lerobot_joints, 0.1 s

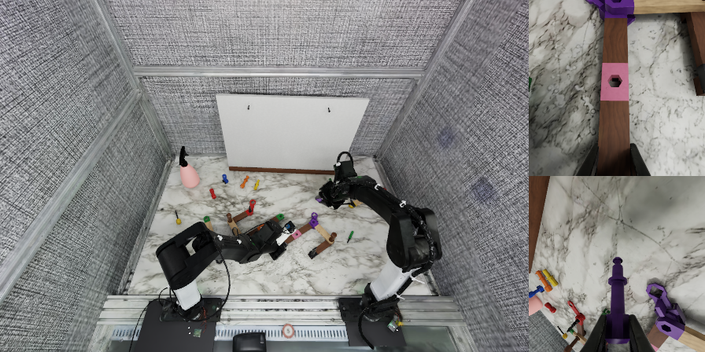R joints 10 101 72 -38 -18 62, 395 -182 100, 34 37 -87, -65 -58 -50, 19. L joints -53 100 39 14 2 3, 235 -20 19, 37 -57 -73, -84 -55 0, 26. Camera -124 59 886, 64 0 -77, 0 -100 0
{"right_j1.pos": 10.2, "right_j2.pos": 100.7, "right_j3.pos": 72.4, "right_j4.pos": -37.5, "right_j5.pos": -18.2, "right_j6.pos": 61.7, "right_grip.pos": 21, "left_j1.pos": -52.7, "left_j2.pos": 99.6, "left_j3.pos": 39.3, "left_j4.pos": 13.6, "left_j5.pos": 2.2, "left_j6.pos": 2.5, "left_grip.pos": 27}

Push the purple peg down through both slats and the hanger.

{"right_j1.pos": 9.8, "right_j2.pos": 100.6, "right_j3.pos": 75.3, "right_j4.pos": -46.9, "right_j5.pos": -22.5, "right_j6.pos": 72.1, "right_grip.pos": 6, "left_j1.pos": -52.4, "left_j2.pos": 100.5, "left_j3.pos": 40.1, "left_j4.pos": 12.7, "left_j5.pos": 1.4, "left_j6.pos": 2.3, "left_grip.pos": 0}
